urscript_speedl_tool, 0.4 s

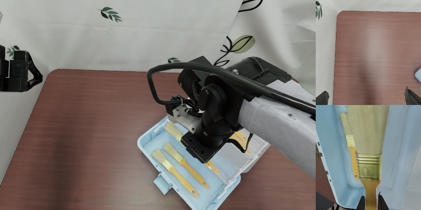R 97 448 127, -7 99 -9, 74 11 67, 14. L -269 276 214, 1 89 46, 100 0 -1, 92. Camera 573, 0 87 49, 100 0 0

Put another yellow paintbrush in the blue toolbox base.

speedl(in_tool([-0.029, -0.099, 0.024, -0.51, -0.01, -0.20]), a=5) # right
rq_move(255) # right
speedl(in_tool([0.000, 0.000, 0.000, 0.00, 0.00, 0.00]), a=5) # left
rq_move(0) # left
